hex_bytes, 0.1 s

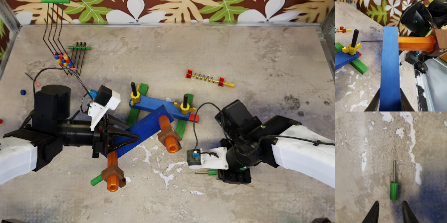R 129 678 190, -25 97 -1, 3 2 100, 32. L -87 571 245, 96 26 5, 18 -50 -85, 22. Camera 720, -1 88 48, 100 1 0

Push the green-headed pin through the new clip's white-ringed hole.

7FD7FE823800800800A9D800800800800800800FFF
